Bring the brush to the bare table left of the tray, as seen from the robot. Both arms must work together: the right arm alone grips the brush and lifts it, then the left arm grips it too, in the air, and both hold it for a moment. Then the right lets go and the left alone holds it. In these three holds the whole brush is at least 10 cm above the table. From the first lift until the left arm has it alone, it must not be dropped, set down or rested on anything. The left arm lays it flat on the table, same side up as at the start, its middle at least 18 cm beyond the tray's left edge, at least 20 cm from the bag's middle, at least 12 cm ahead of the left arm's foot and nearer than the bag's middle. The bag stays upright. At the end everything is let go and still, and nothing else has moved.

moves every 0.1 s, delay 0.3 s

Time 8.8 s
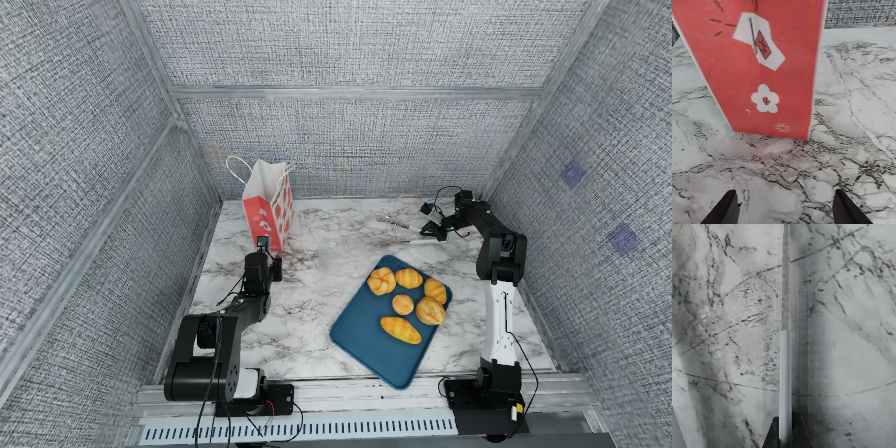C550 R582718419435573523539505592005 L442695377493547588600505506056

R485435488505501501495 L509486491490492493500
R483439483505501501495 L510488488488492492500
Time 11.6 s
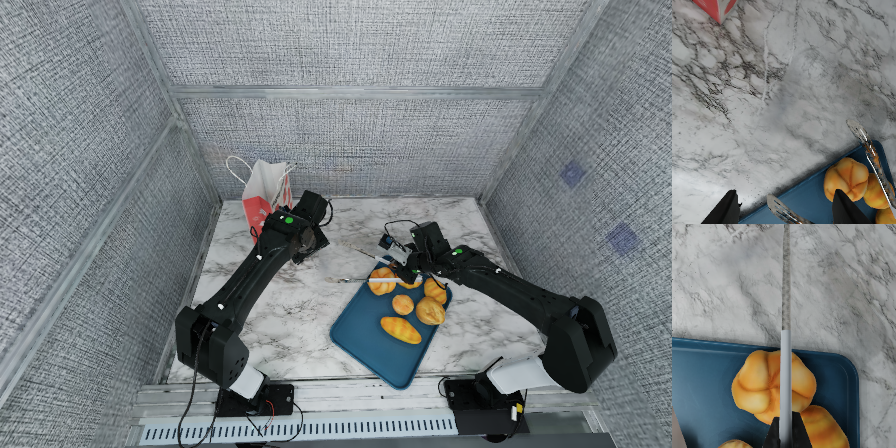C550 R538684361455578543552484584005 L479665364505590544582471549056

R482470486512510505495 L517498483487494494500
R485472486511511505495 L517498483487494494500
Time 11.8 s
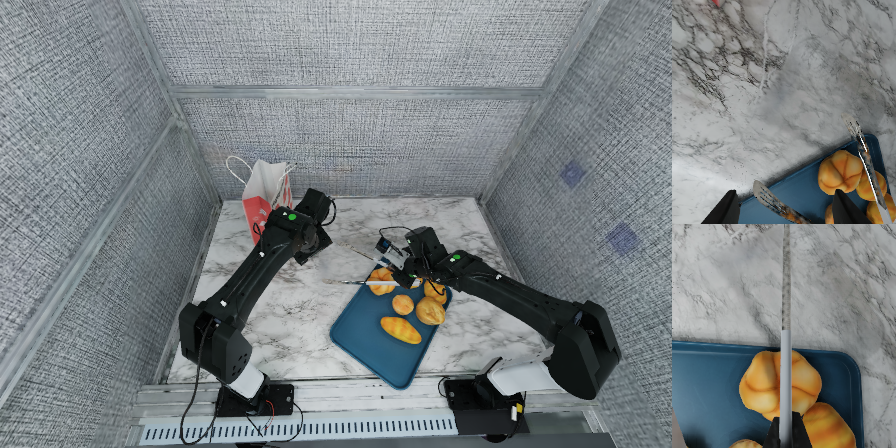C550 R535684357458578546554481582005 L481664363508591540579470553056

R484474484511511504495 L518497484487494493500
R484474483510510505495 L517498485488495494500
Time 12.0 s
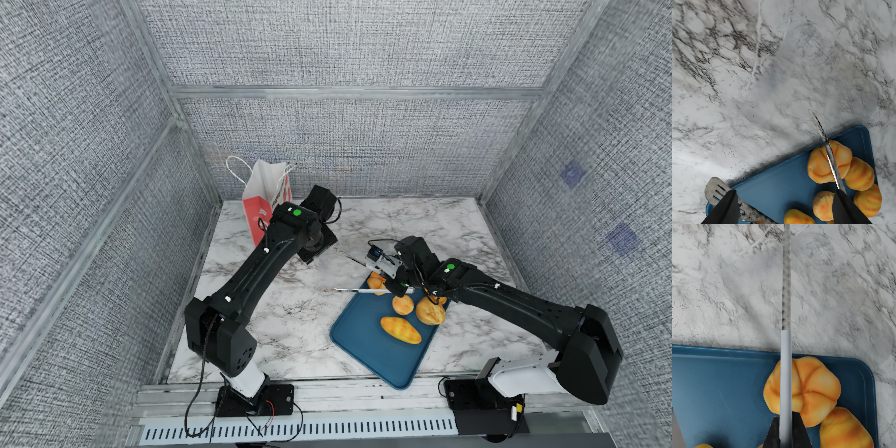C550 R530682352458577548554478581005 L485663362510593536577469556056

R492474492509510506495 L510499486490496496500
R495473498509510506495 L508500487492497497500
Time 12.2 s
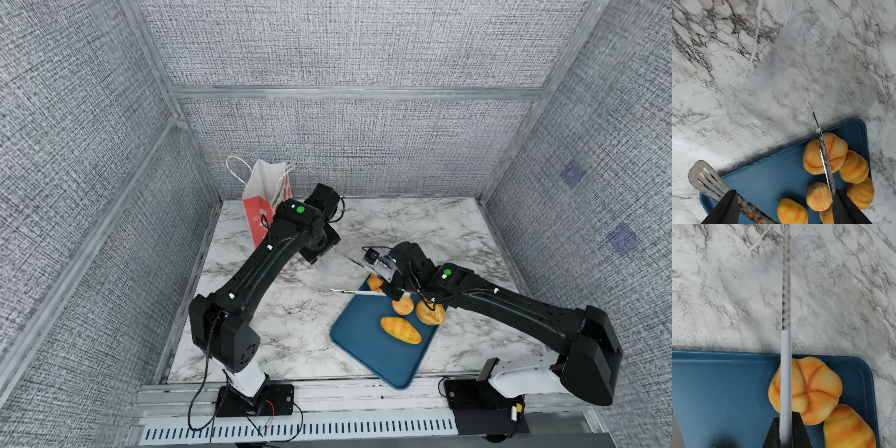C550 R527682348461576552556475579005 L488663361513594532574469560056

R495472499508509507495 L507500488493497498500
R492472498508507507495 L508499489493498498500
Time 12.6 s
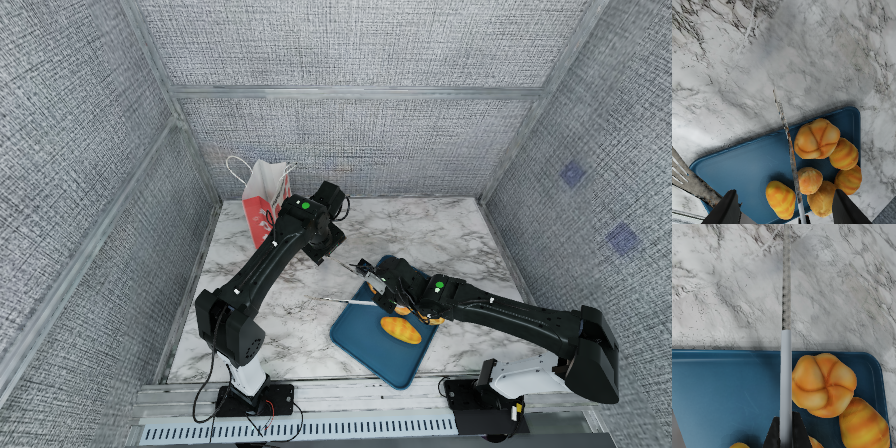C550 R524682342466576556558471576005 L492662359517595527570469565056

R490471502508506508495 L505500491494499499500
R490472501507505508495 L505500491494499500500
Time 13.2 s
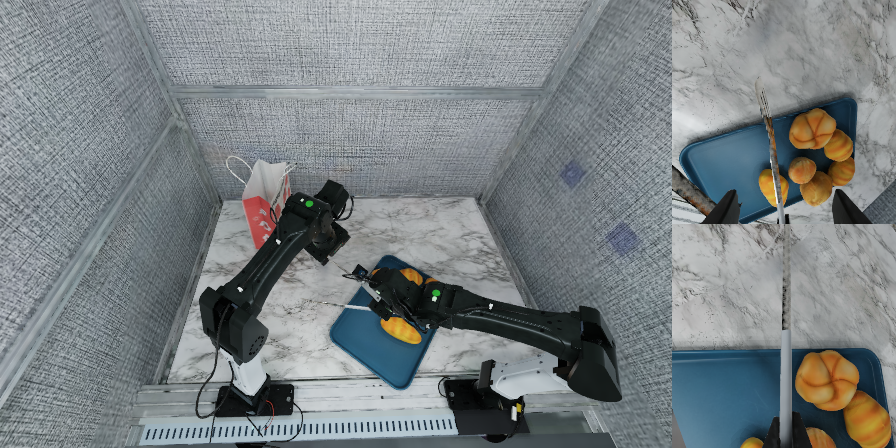C550 R521680338468574559560468573005 L495662358520595523567469568056

R494475508506504508495 L500500493497500501500
R494475508506504508495 L499500493497500501500
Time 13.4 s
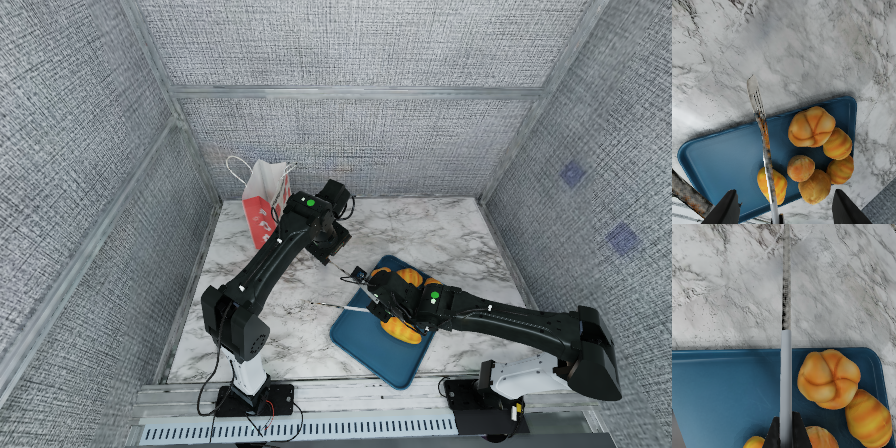C550 R521680337469574559561468573005 L495662358520595523567470568056

R494476507506503508495 L499500494497500501500
R494479506505502507495 L499500495
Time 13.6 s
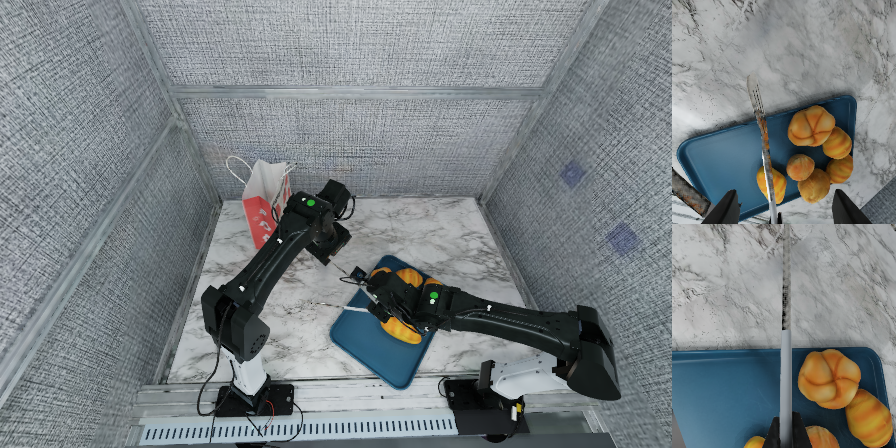C550 R521680337469574559561468572005 L496662358521595522566470568056

R495484504504501506495 L500500496
R496486503503501505495 L500501498
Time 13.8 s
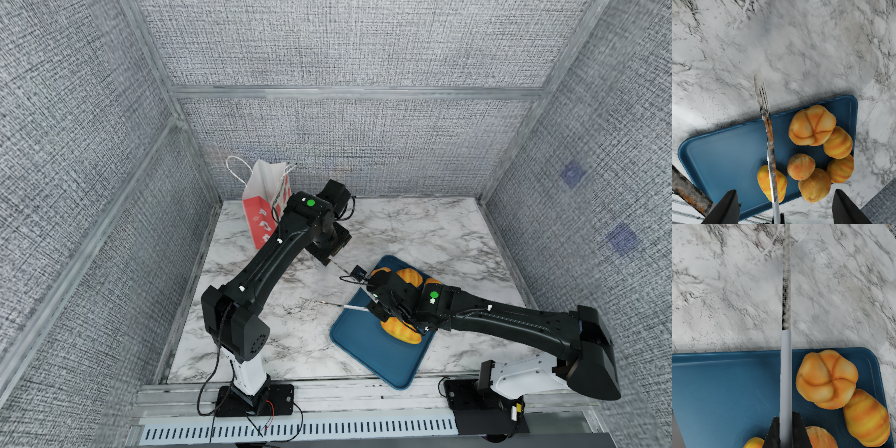C550 R521679338469573561562467571005 L495662357520595522566470569056

R497489501503500504495
R498492500502500503495
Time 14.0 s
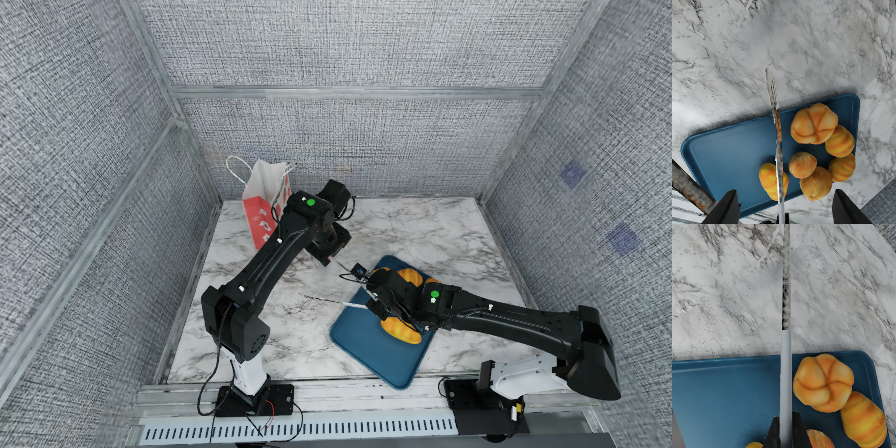C550 R520677339469572562563467570005 L495661357520596521566471569056

R499496500
hold
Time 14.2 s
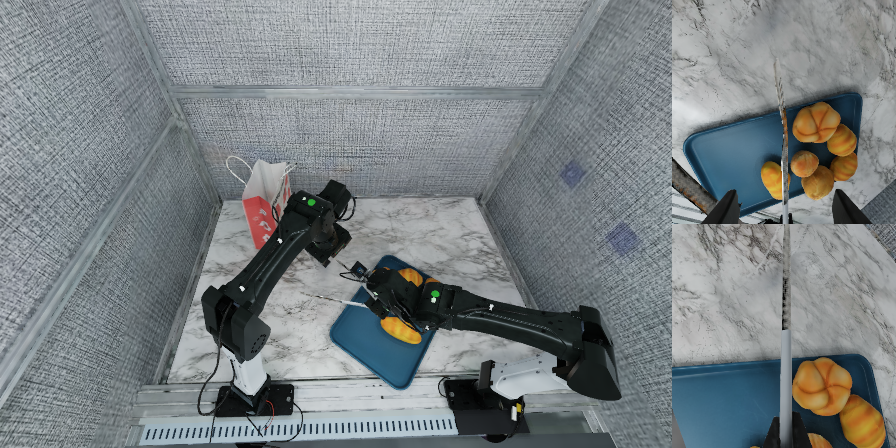C550 R520676339468570563564468569005 L495661356520596520567472569056

R501502500
R501503500
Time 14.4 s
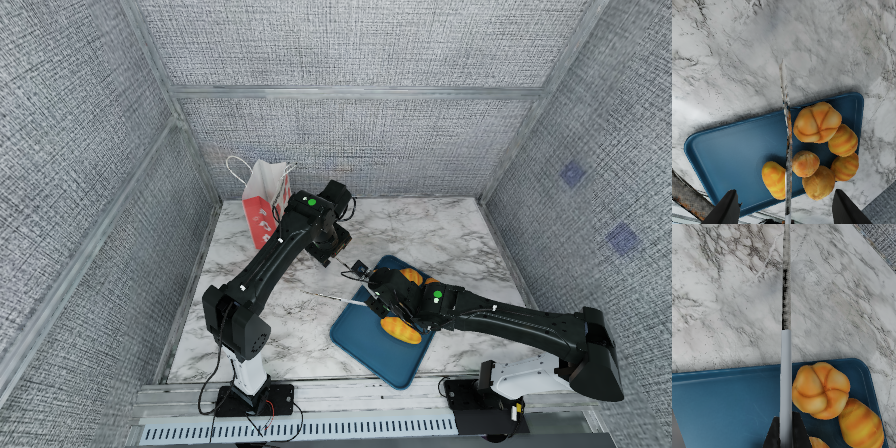C550 R519674339466569564565468569005 L495662356520596519567472569056

R501503500
R501503500
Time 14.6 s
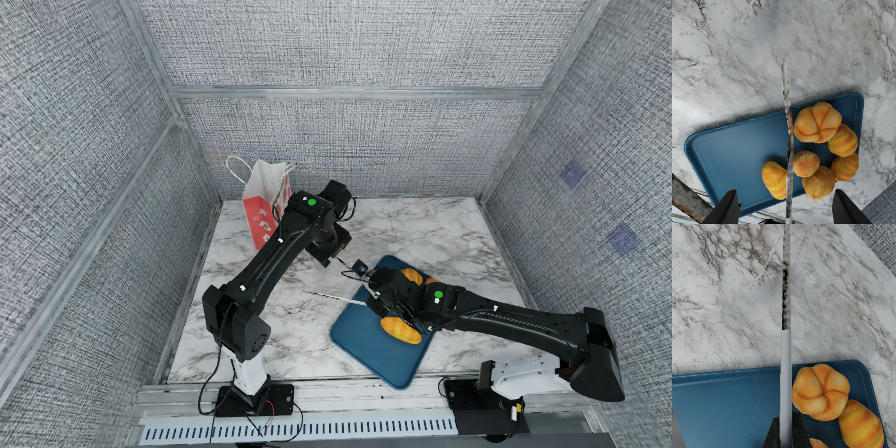C550 R519674339466568564565468569005 L495662356520596519567472569056

R501503500
R501502500
R501503500
R501502500
R501502500
R501502500 L505508500499501502500
R501502500 L510516501499502503500
R501502499 L510516501499502503500
R500502499 L510519501499501503500
R500502499 L506520500499500503500
R501502500 L505522500499500504500
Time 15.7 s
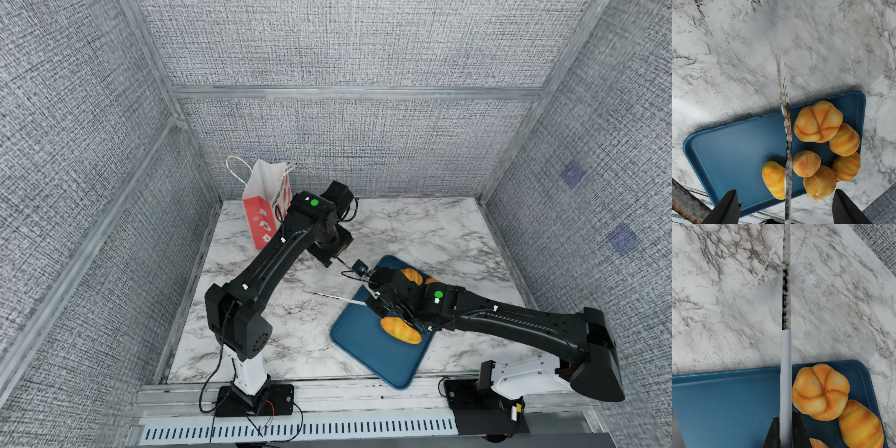C550 R519674339466568564565468569005 L497663356519596518568473569056

R501502500 L504519500499500504500
R501502499 L503517501500500503500
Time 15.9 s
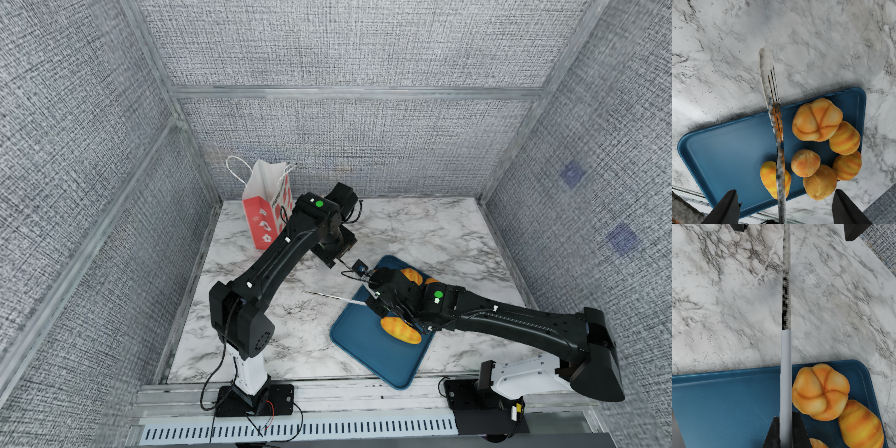C550 R519674339466568564565468569005 L499665356520596518568473568056

R500502499 L501516500
R500502499 L501517499500499503500
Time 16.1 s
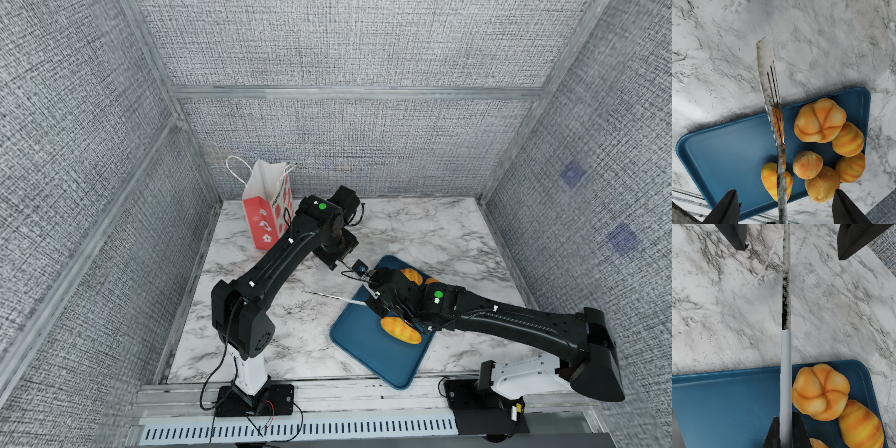C550 R519674339466568564565468569005 L500667356519597517569474568056

R501502500 L501515499
R501502500 L502513499
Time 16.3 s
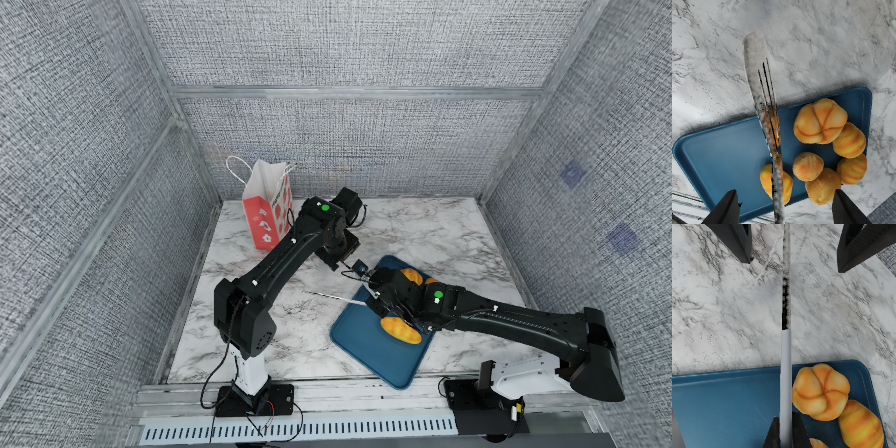C550 R519674339466568564565468569005 L501669356519597517569475568056

R501502499 L501511499
R500502499 L499509499
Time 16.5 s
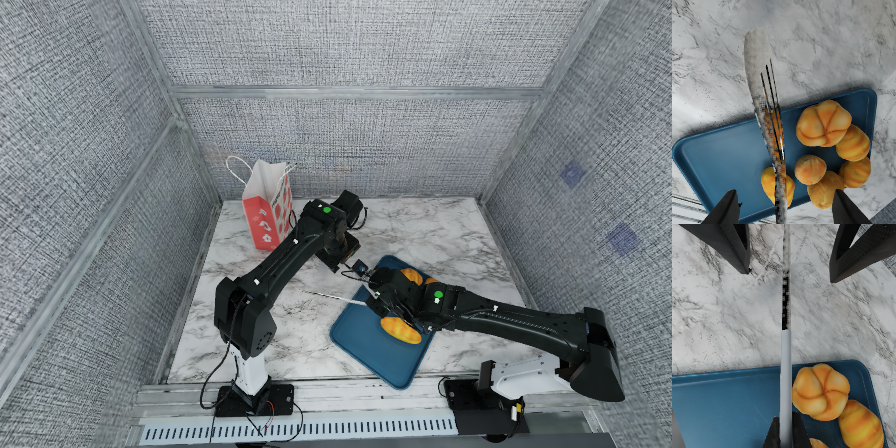C550 R519674339466568564565468569005 L502671356518597517569475568056

R500502499 L498507499
L497507499
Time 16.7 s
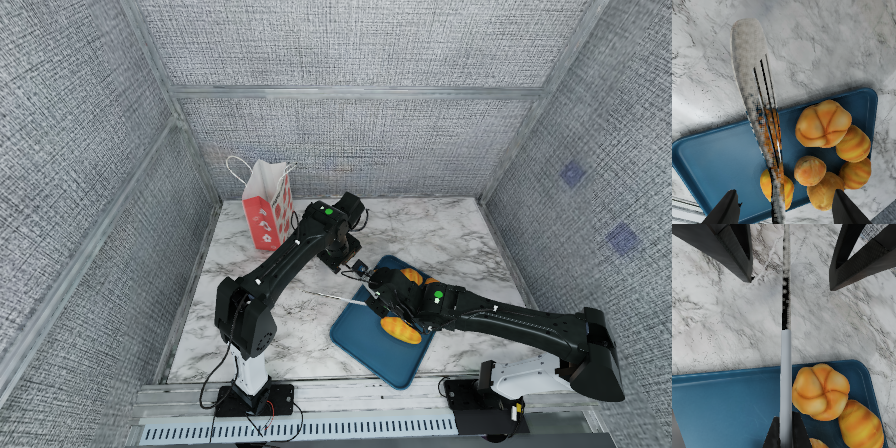C550 R519674339466568564565468569005 L502672356518597517569475568056

R501502500 L496507498
L496507498
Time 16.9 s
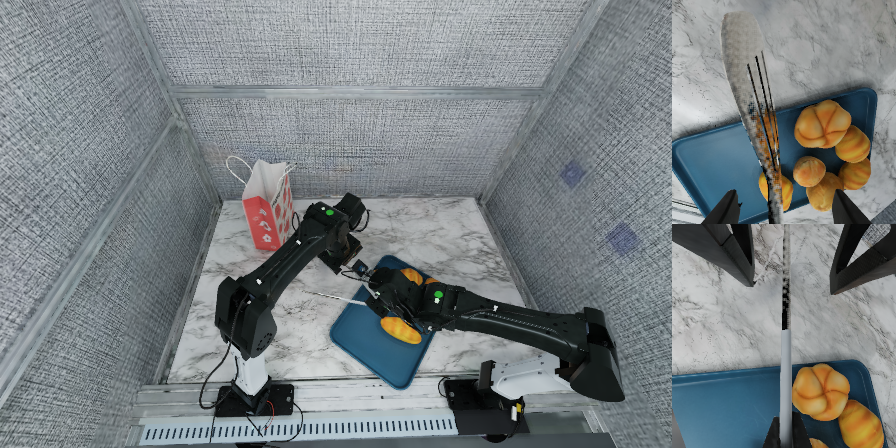C550 R519674339466568564565468569005 L503672356518597518569475568056

L497505498
L498502499
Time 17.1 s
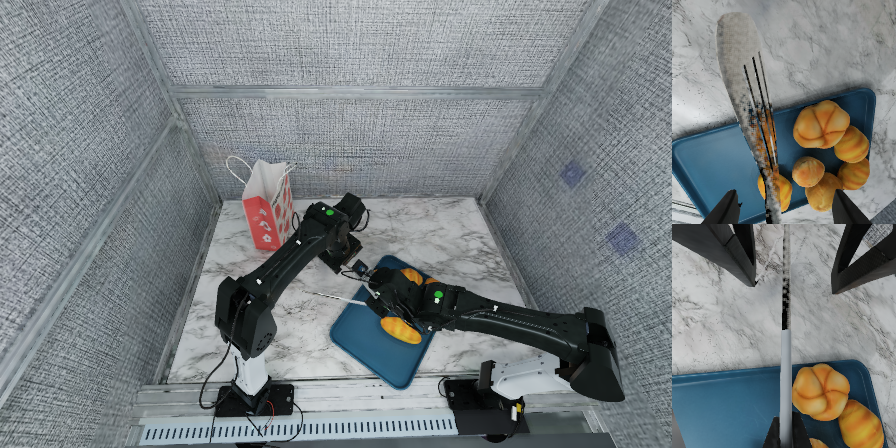C550 R519674339466568564565468569005 L503672356518597518569474568056

hold
L499500499500500500460
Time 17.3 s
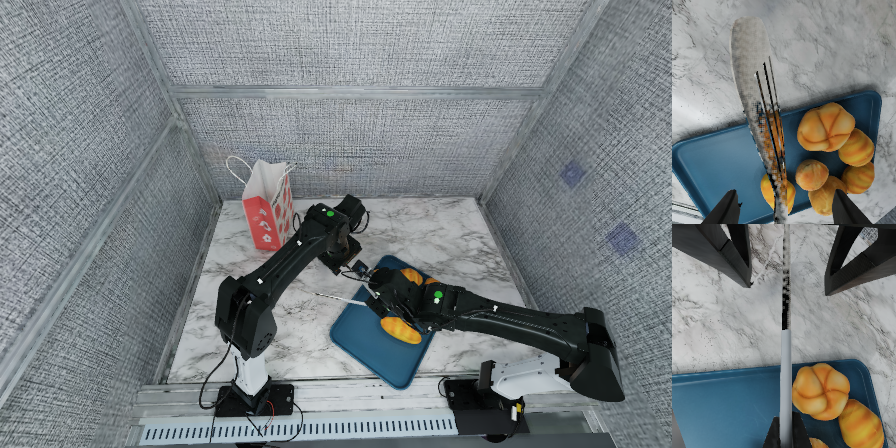C550 R519674339466568564565468569005 L502673356517597517569476568056

L500498500500500500460
L500498500500500500463
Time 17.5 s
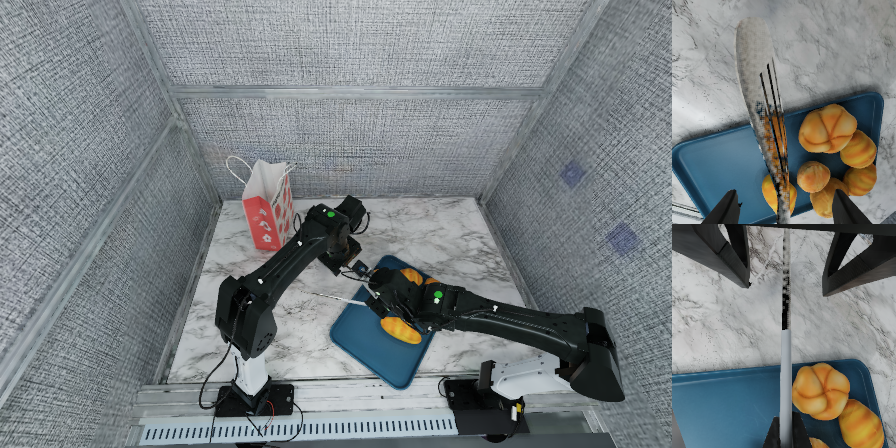C550 R519674339466568564565468569005 L502674356516597517569476568056

L500498500500500500484
L500498499500500500495
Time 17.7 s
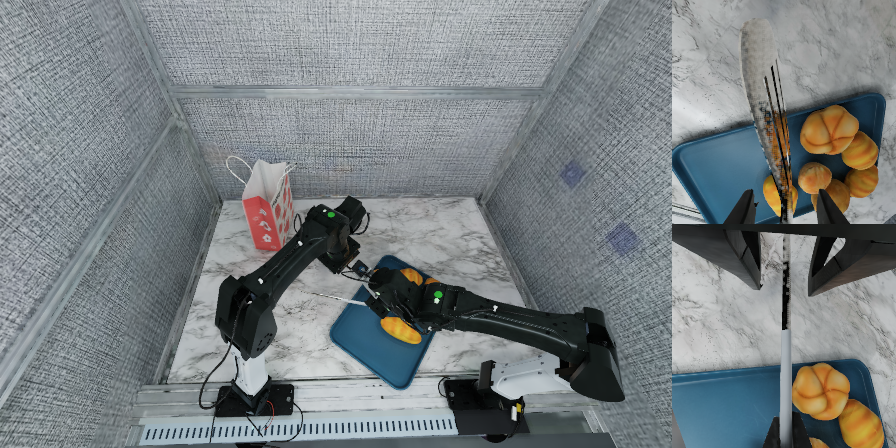C550 R519674339466568564565468569005 L502674356516597517569477568027

L499498499
L499498499
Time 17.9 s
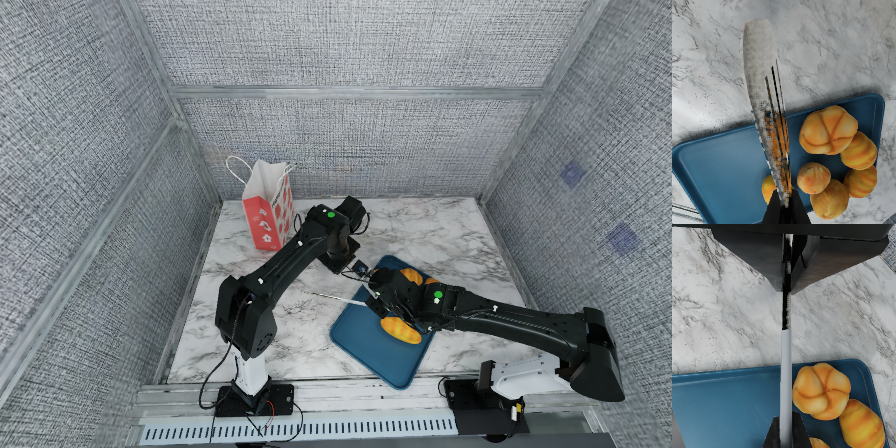C550 R519674339466568564566469569005 L502674356516597518569476569006

L499498499
L499498499
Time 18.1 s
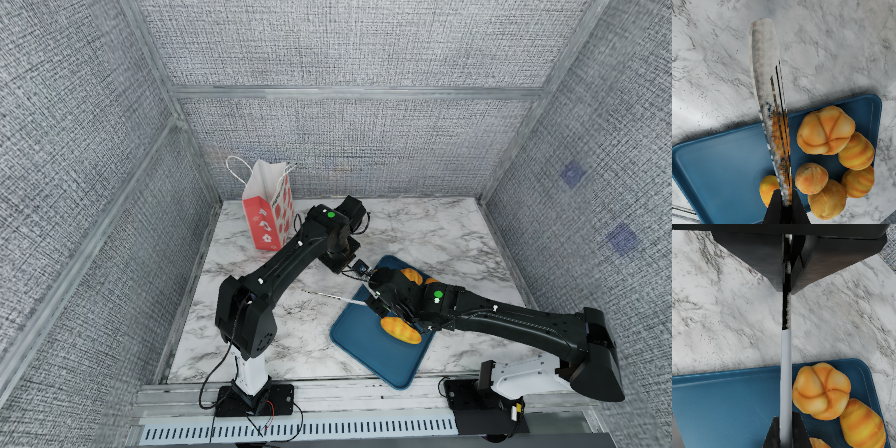C550 R519674339466568564566469568005 L502674356516597518568476569006

L499498499
L499498499
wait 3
R501502499
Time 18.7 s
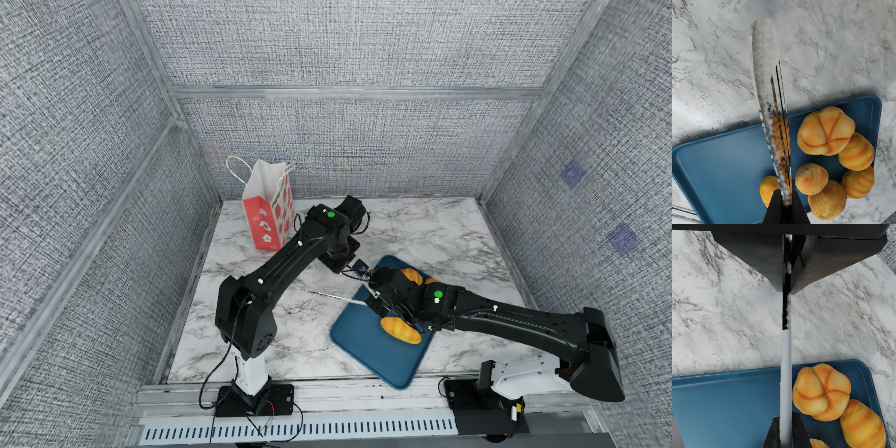C550 R519674339465568564566469568005 L502674356516597518568476569006

R501502499
R501502499
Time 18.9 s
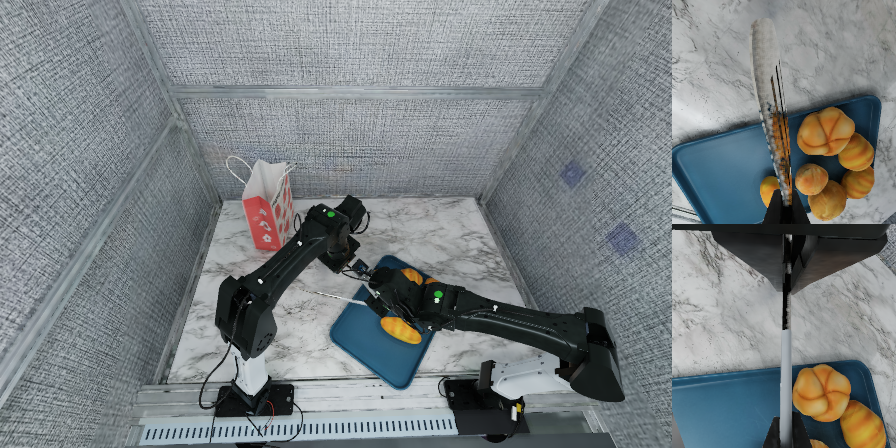C550 R519674339465568565566469568005 L502674357516597518568476569006

R501501499
R501502499
R501501499
R501502499
R501501499
R501501499
R501501499
R501502499
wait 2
R501501499500500499535
R501501499500500499535
R500500500499501501524
R499499501499503503500 L505499506502497497496
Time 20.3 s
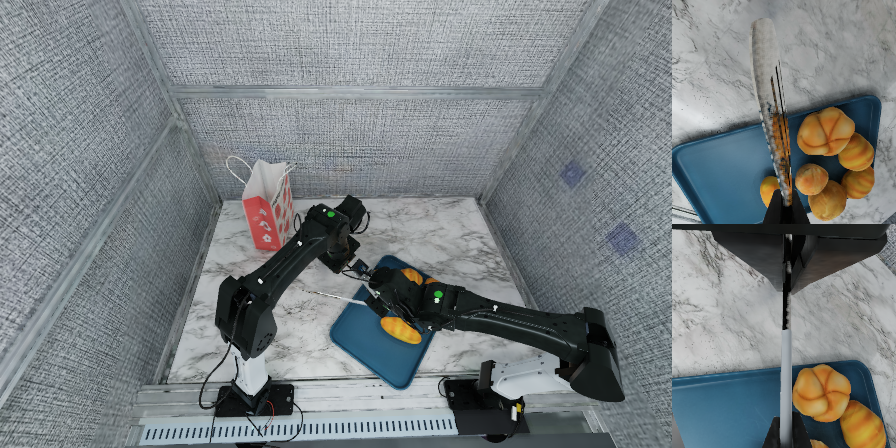C550 R519674339465568564565468569010 L502674356516597518569476568005

R499499501499503504500 L506498507502496496496
R499499501499503504500 L505499506502496496496
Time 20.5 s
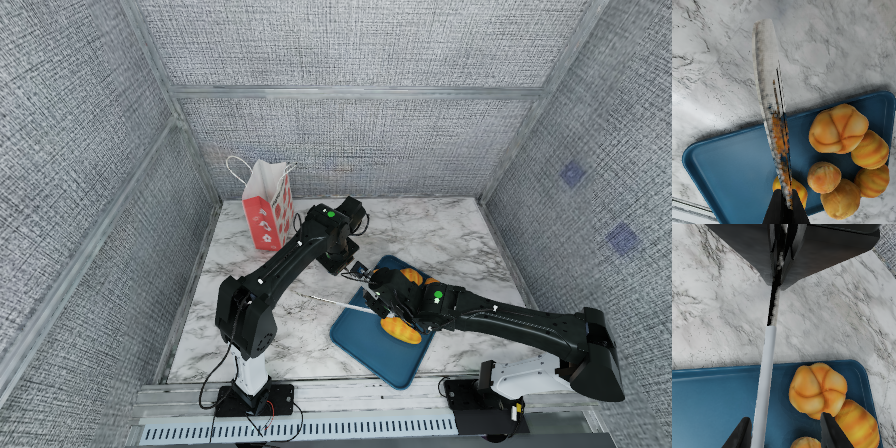C550 R519674339466569564563466570039 L501674354513598515572480566005

R500487495499503504500 L505499506502497496496
R502476488499502503500 L505499506502497497496
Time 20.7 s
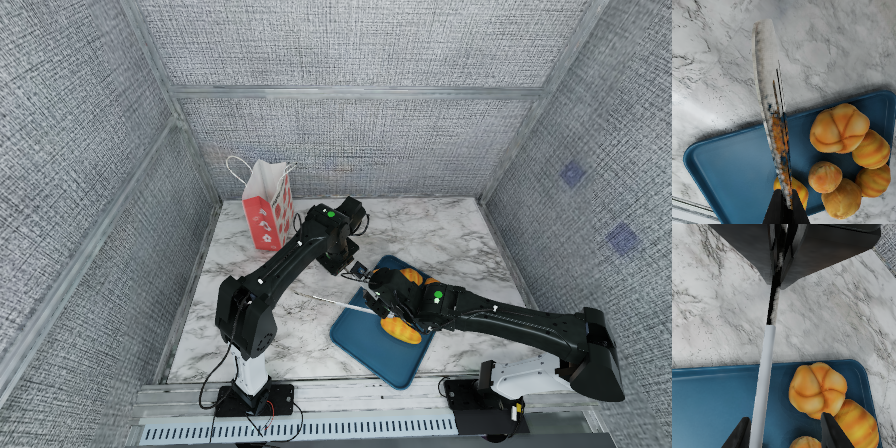C550 R519674339466569564563466570039 L500674354513598515572480566005

R507464482499501503500 L494500504501497498496
R512456480500500504500 L480501503500498500496
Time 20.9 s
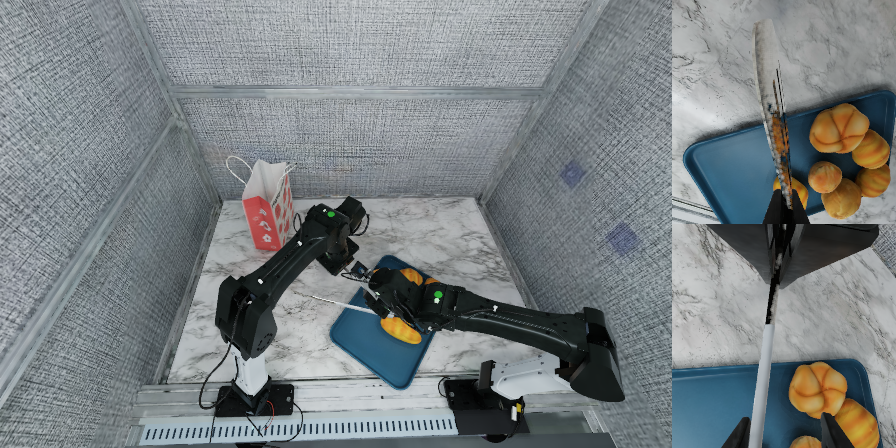C550 R520674339467569564563466569039 L501674354513598515572480566005

R516454484501502505500 L471503499498500503496
R526464494502503505500 L458505496497501505496
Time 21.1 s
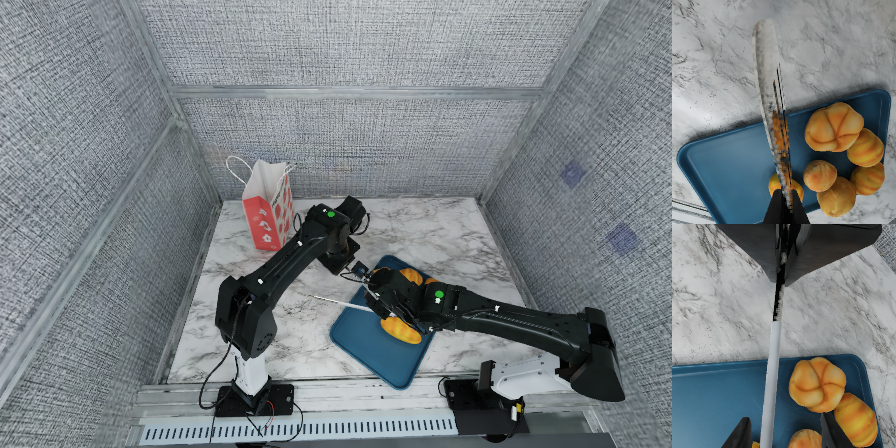C550 R520673337468570563563466570039 L502674355516597516571477567005

R534476501502503504500 L452505492497503506496
R541486505502502503500 L447507490496504508496
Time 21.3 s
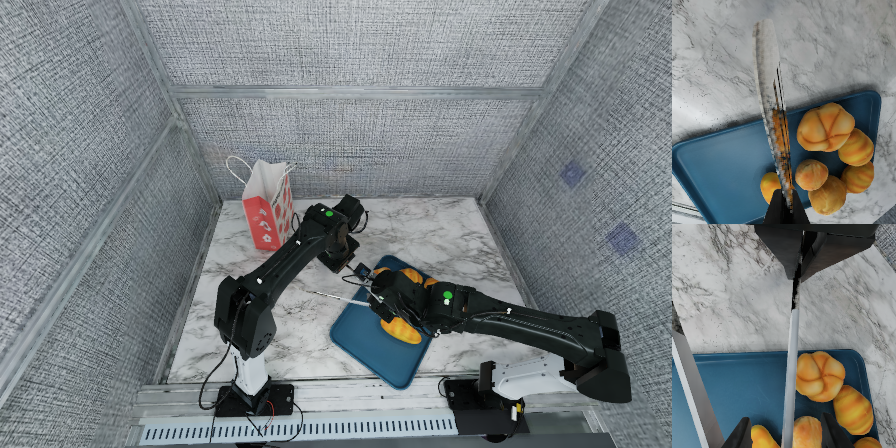C550 R522667333467571562562467571039 L501674357518597517568475569005

R531492505502501503500 L460505489496505507496
R522496503 L461507489495506507496
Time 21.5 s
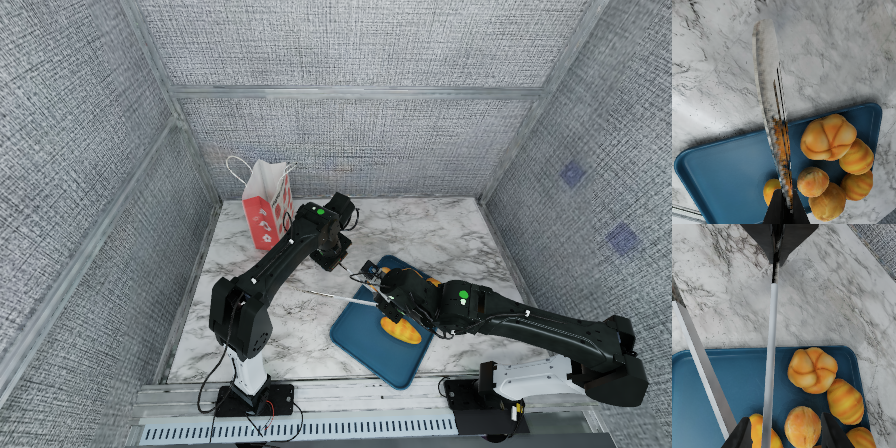C550 R525662331466571562563468571039 L495674358517597517567476571005

R516497504501498502500 L457510487494507508496
R518497505501498502500 L450512486493507508496
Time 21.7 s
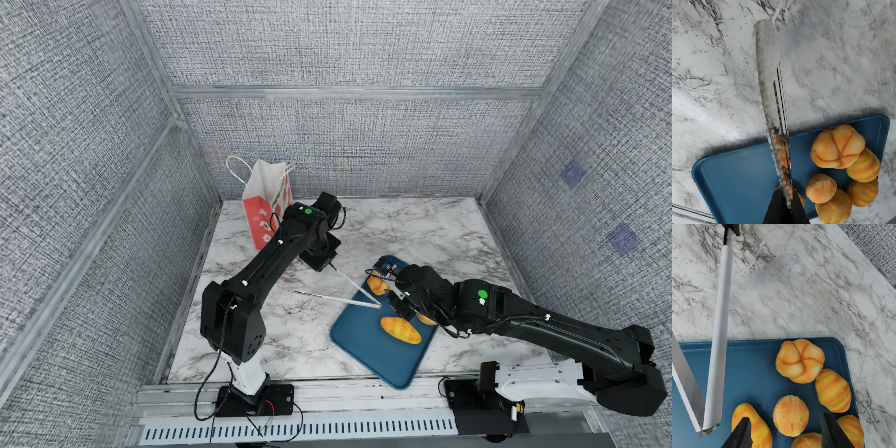C550 R533660332468570564566468568039 L488674358516597516566477572005

R514494505501498503500 L458509487495506507496
R505493502502498504500 L460509486495507507496
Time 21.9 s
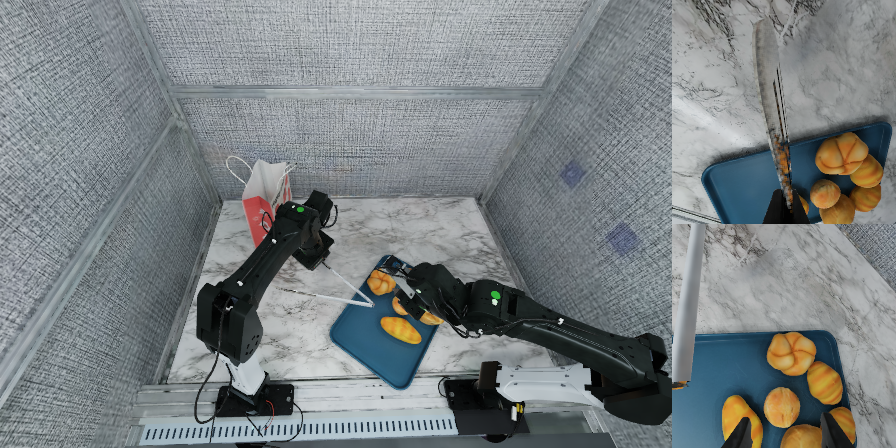C550 R537660333468570564565468568039 L484675359516597516566478571005

R498494501502497504500 L458511485494507507496
R496496501502498504500 L452513484493507508496
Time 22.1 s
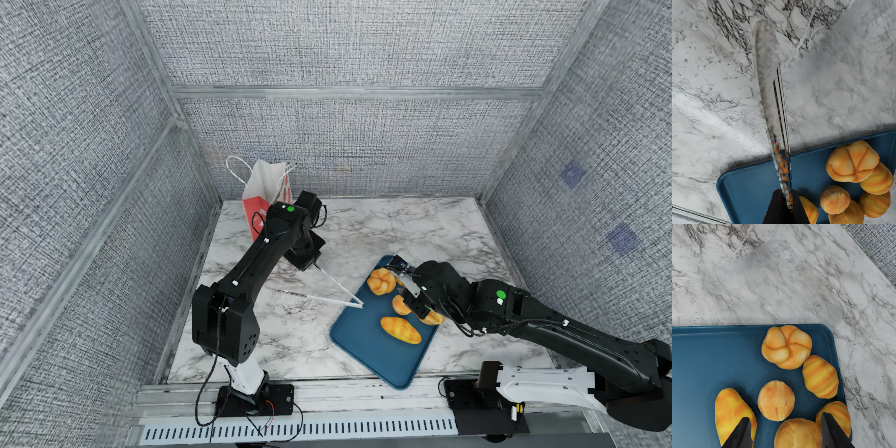C550 R540661333469571564566467568039 L477676359514598514566480572005

R496495502502498504500 L460511485493506507496
R495493502502499505500 L462512484493507507496
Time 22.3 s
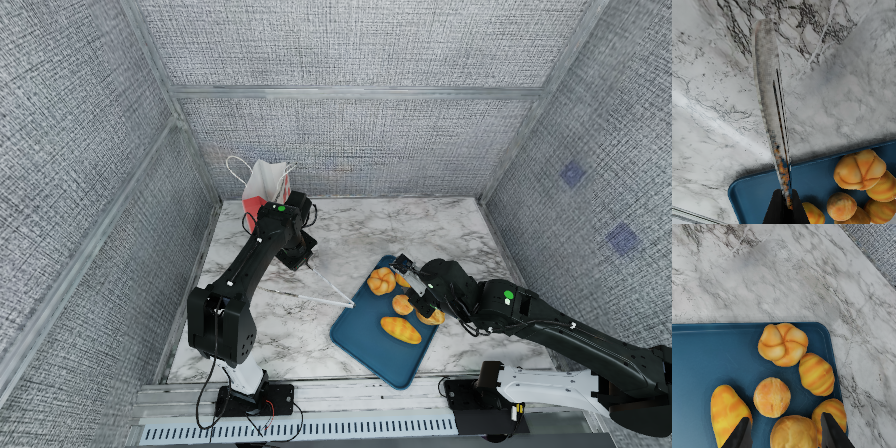C550 R542661333469571563565467568039 L472677359513598514567481572005

R495492503502499505500 L460512484493507507496
R496493503502500504500 L453515483492507508496
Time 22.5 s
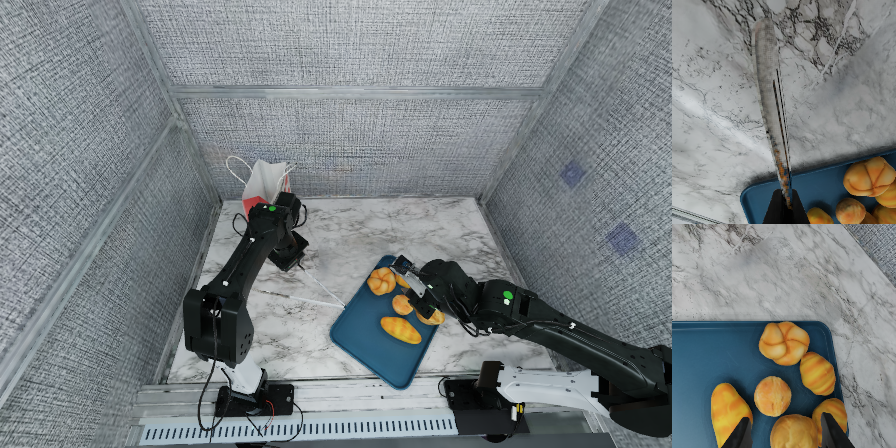C550 R542661333469571563564467569039 L465678359512599512567483572005

R497495503502500503500 L461512484493506507496
R498497502 L463513484493507507496
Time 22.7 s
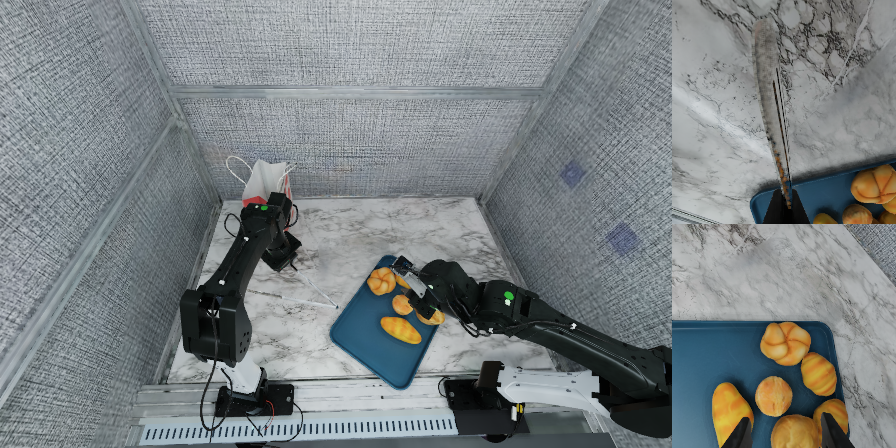C550 R542661333467571563564468570039 L461679359511599511568484572005

R499499501 L461515484492507507496
L454517484492507507496
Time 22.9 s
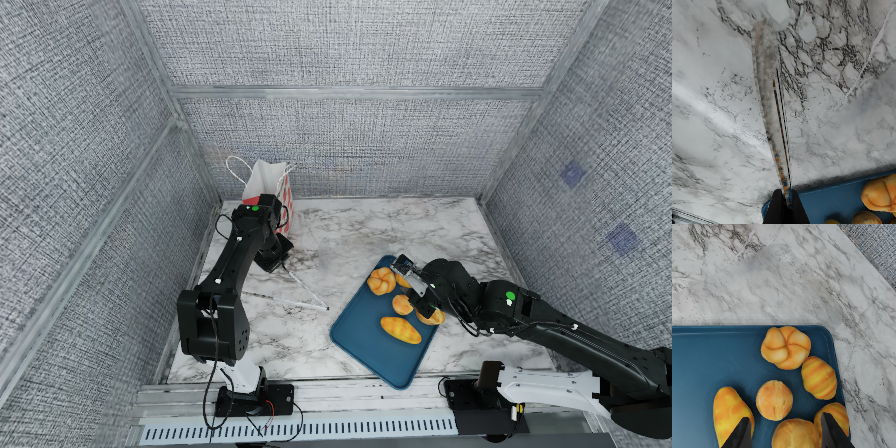C550 R541660333466570563565469569039 L454681359510599510568486572005

L462515485492506507496
L464521485491507507496
